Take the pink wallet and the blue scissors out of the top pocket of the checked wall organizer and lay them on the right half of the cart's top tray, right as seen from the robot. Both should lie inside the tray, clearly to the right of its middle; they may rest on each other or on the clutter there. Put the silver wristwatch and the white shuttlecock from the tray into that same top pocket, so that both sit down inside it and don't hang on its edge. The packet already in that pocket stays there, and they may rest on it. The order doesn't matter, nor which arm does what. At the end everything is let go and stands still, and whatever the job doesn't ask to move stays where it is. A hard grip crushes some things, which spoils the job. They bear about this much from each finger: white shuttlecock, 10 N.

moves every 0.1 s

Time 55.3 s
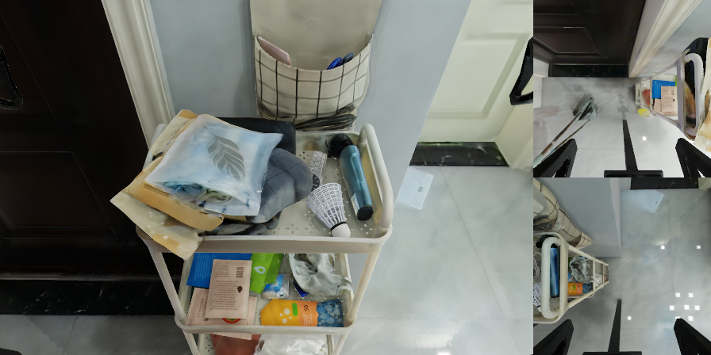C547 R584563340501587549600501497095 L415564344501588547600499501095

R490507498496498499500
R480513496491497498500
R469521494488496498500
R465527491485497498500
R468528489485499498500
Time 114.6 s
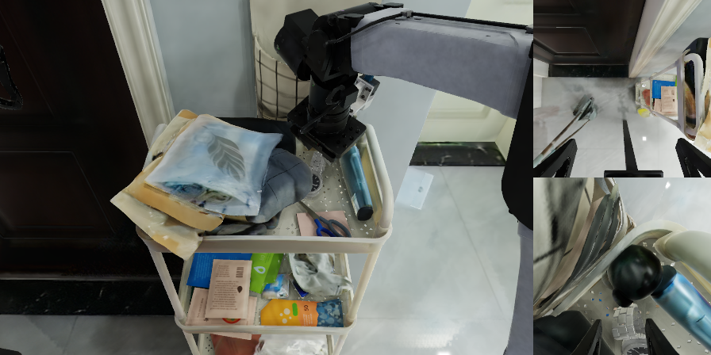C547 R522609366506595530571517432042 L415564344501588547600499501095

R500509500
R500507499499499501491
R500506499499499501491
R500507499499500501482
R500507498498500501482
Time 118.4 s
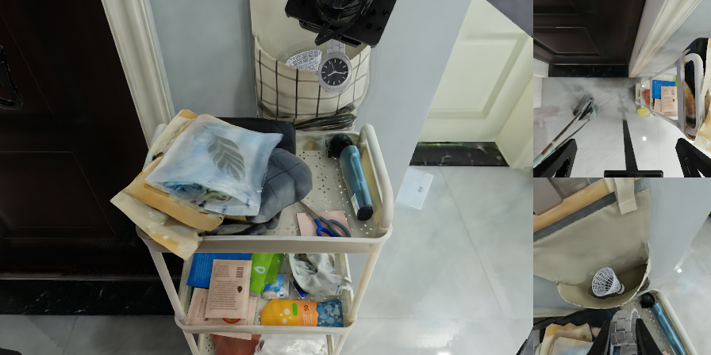C547 R522553367516562577592518466024 L415564344501588547600499501095

R485454524515491483490
R486464522516490483490
R497480525515492486490
R504487532516494490490
R509484529516497496490
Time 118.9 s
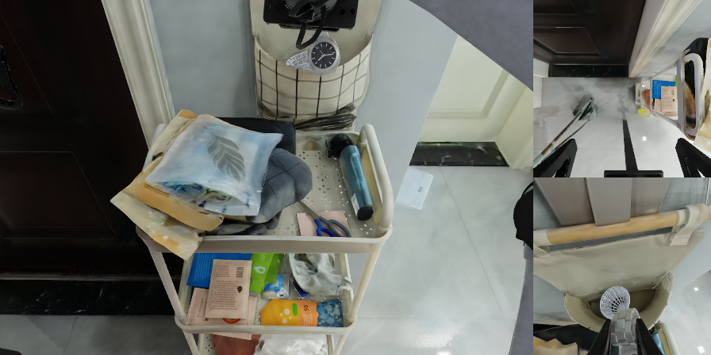C547 R518556378518554582598497480024 L415564344501588547600499501095

R514472527517499501490
R512462521518499505490
R510463517517499507490
R509471514514499506490
R506476512511499505490
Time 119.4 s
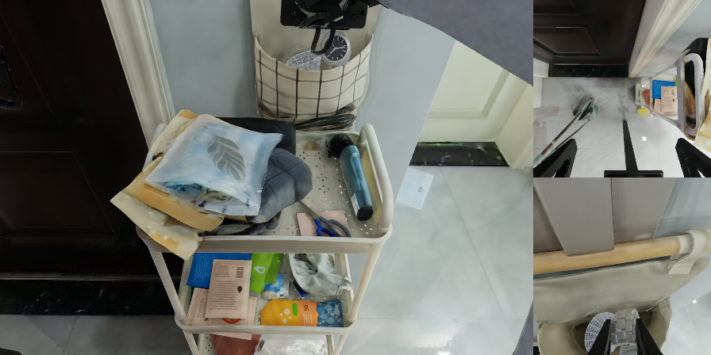C547 R523557387519547586598496480024 L415564344501588547600499501095

R503475507510499505490
R503475504509499505490
R503477503509499505490
R503478503509499506490
R504476503510500506490
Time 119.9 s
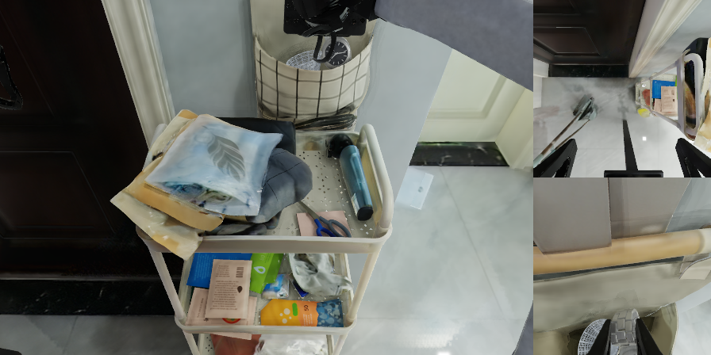C547 R524561389519546586598495481024 L415564344501588547600499501095

R503472501510500506490
R503468500510500507490
R502465498510500507490
R502464498510500507490
R502465497510500507490
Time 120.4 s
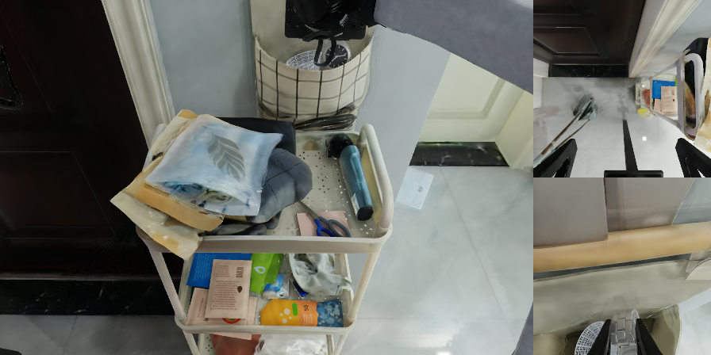C547 R524562390519546587598495481024 L415564344501588547600499501095

R502465497510500507490
R502468497509500506490
R502476498507500504490
R500489500504500502490
R499499502
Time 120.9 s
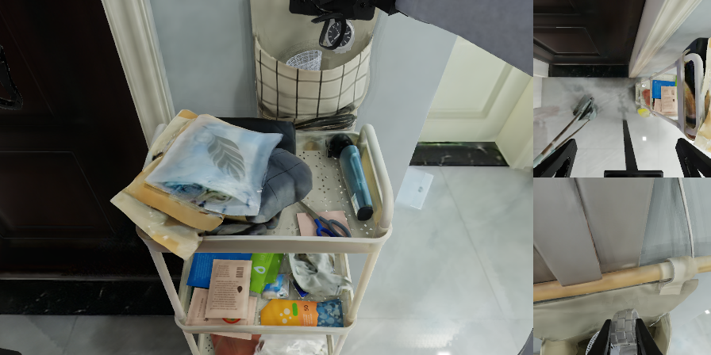C547 R524552389516539591598503482024 L415564344501588547600499501095

R499503502
R499505501
R500505501
R500505501
R500505501
R499504501
R500504501
R500504501
R499504501
R499504501
R500504501
R500504501
R500504501
R500503500
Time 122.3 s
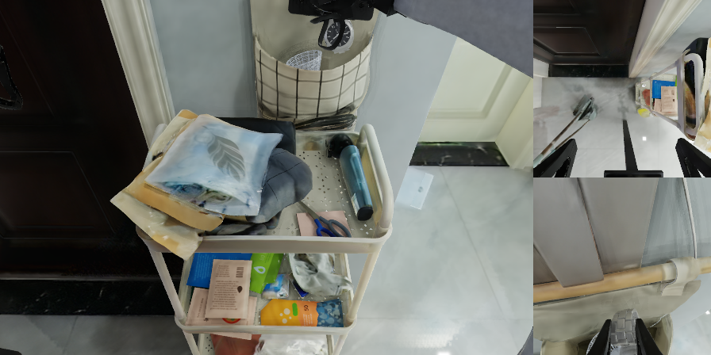C547 R524553390516539591598503482024 L415564344501588547600499501095

R500502500
hold
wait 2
R502511500
R503521500
R504527500
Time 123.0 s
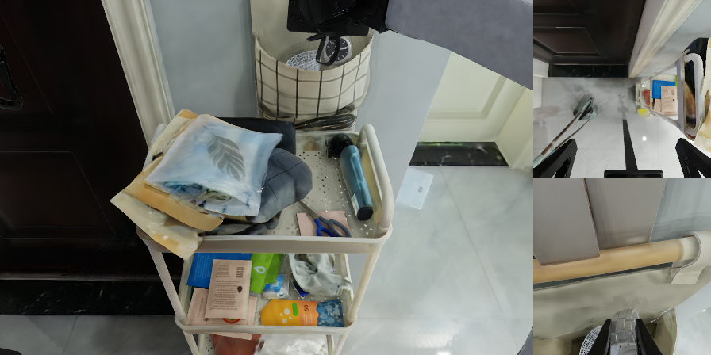C547 R524561390518542589598499481024 L415564344501588547600499501095

R504517500502500502490
R504500500505500504490
R504494499506500505490
R504493497505499504490
R504494497504499504490
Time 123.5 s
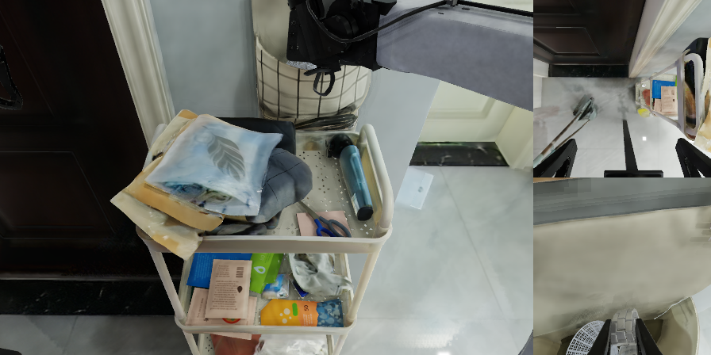C547 R525570391518541589598499481023 L415564344501588547600499501095

R503495497503499503490
R503495497503499502490
R503497497502499502490
R503499497
R503500497
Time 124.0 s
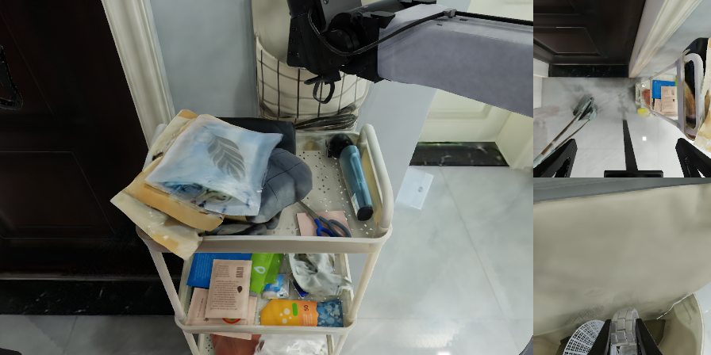C547 R525572391517540590598501481023 L415564344501588547600499501095

R503499497
R503497497
R503497497500500501514
R503498497500500501510
R503498497500500501507
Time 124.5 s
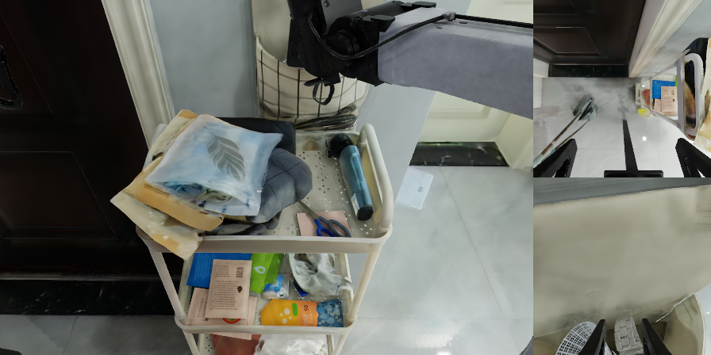C547 R525571391517538591598502481034 L415564344501588547600499501095

R504499496
R503499496
R503499497
R501500498
hold
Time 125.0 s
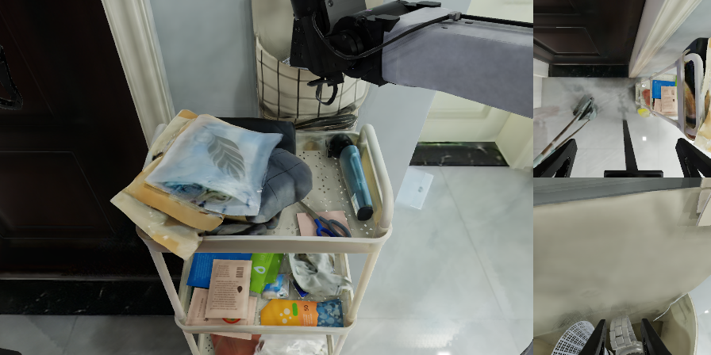C547 R526571390517539591598501480034 L415564344501588547600499501095

hold
hold
hold
hold
R500493498
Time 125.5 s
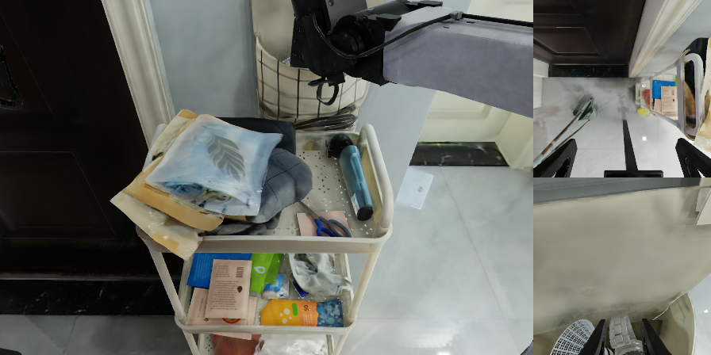C547 R526571390517539590598501481034 L415564344501588547600499501095

R501485497
R508479488
R514472480
R521471472502500502513
R525477467502500501513
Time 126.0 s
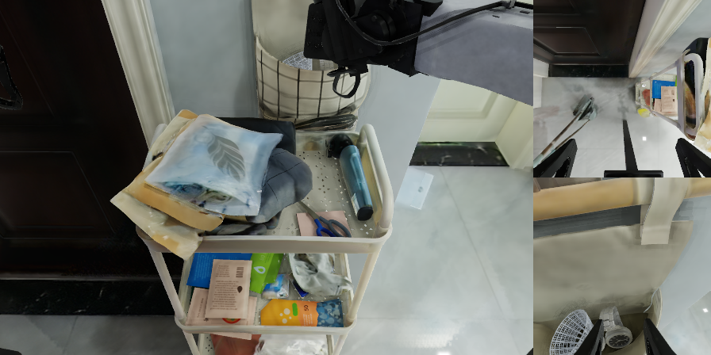C547 R531564383516539591598502481042 L415564344501588547600499501095

R525489468500500500507
R517497478
R513500482
R511501485
R511501485
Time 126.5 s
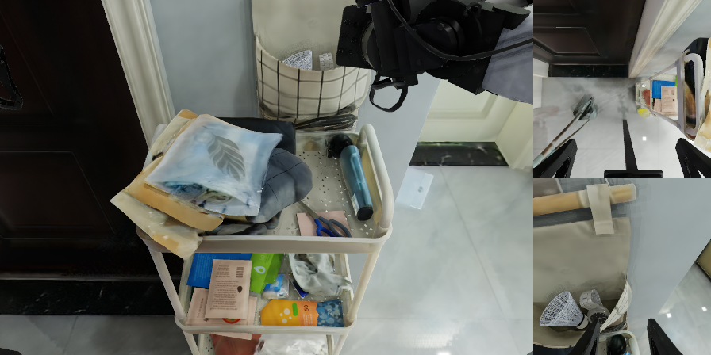C547 R538561372516540590598502481046 L415564344501588547600499501095

R510497487
R508496490
R506498493
R505500495
R504501495
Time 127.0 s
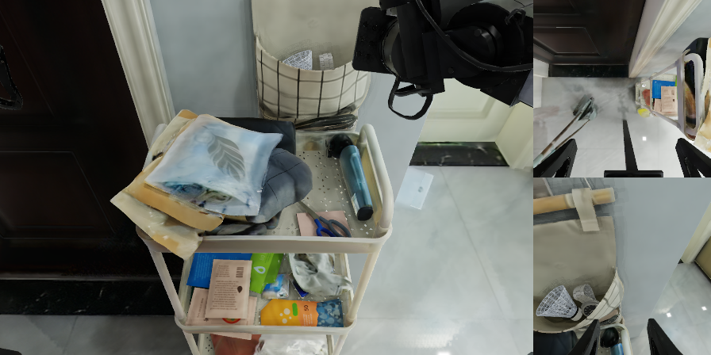C547 R542560368516539590598503481046 L415564344501588547600499501095

R504500495
R504499495
R503499497
hold
hold
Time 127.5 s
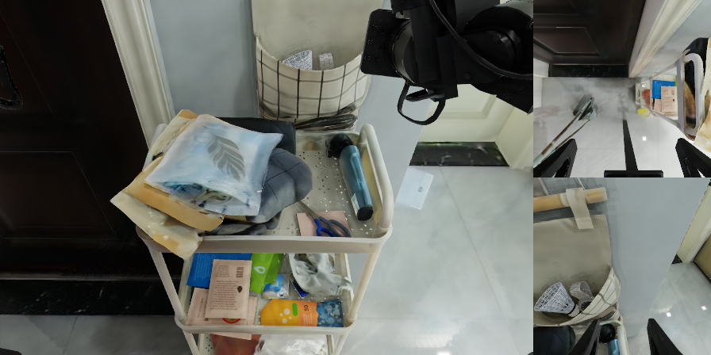C547 R544559365516539590598503481046 L415564344501588547600499501095

R499501502
R499501502
R499501502
R499501502
R499500502
R499500502
R499500502
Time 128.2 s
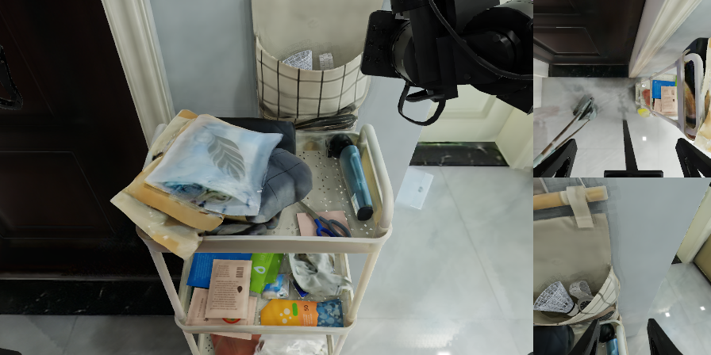C547 R544560365516540590598502481046 L415564344501588547600499501095

R498500502
R499500502
R499500502
hold
hold
hold
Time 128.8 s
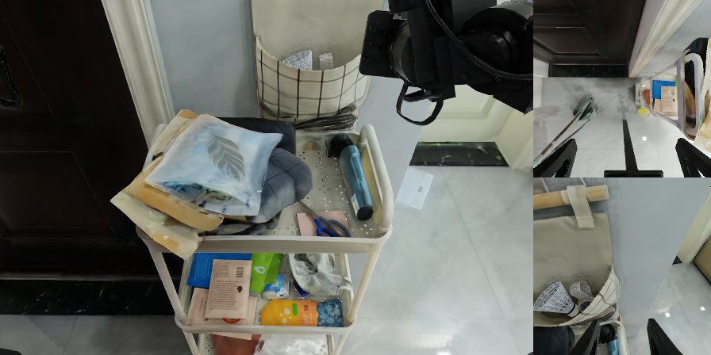C547 R543560366516540590598502481046 L415564344501588547600499501095

hold
hold
hold
hold
hold
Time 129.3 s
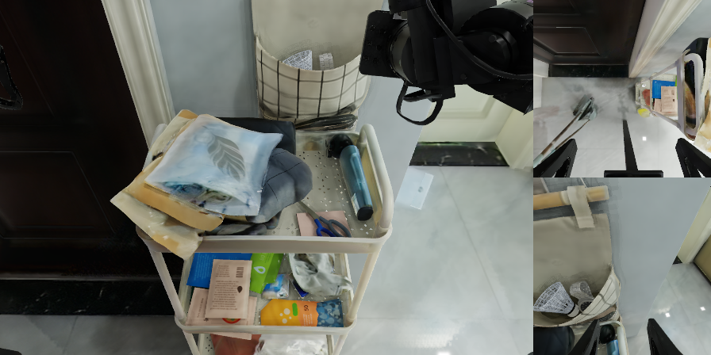C547 R543560366516539590598502481046 L415564344501588547600499501095

hold
hold
hold
hold
hold
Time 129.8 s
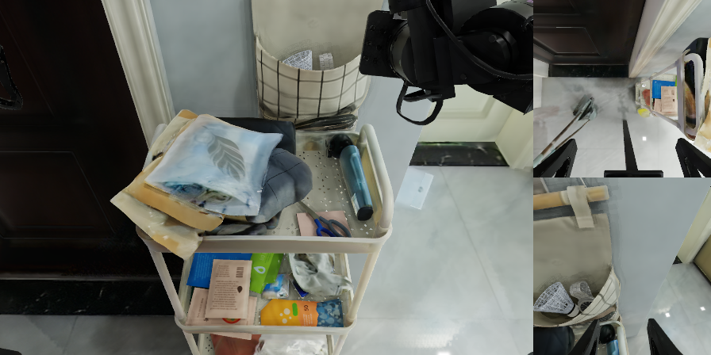C547 R543560366516539590598502481046 L415564344501588547600499501095

done
